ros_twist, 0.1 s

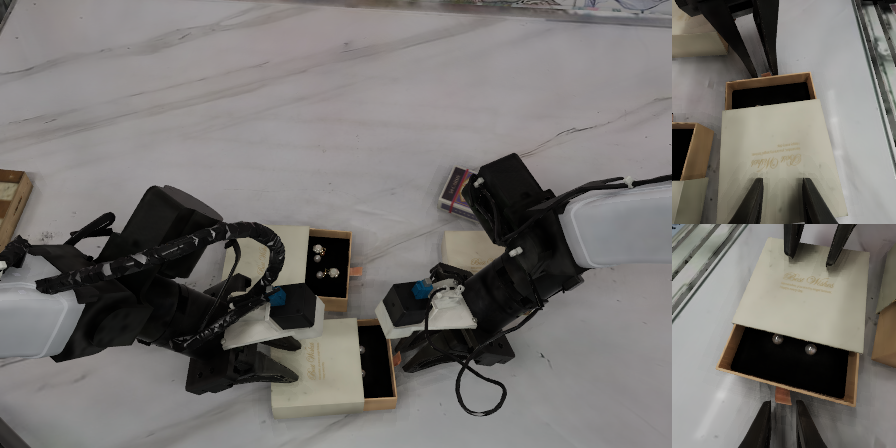R 186 -50 22, -29 64 -71, 92 40 -2, 20. L 159 77 50, 3 -73 -69, -100 -3 -2, 30. Camera -111 9 707, 55 4 -83, 8 -100 1

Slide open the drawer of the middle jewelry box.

right_twist: {linear: {x: -0.004, y: 0.016, z: -0.001}, angular: {x: 0.00, y: 0.00, z: 0.00}}
right_gripper: {position: 0.021}
left_twist: {linear: {x: 0.000, y: 0.000, z: 0.000}, angular: {x: 0.00, y: 0.00, z: 0.00}}
left_gripper: {position: 0.030}
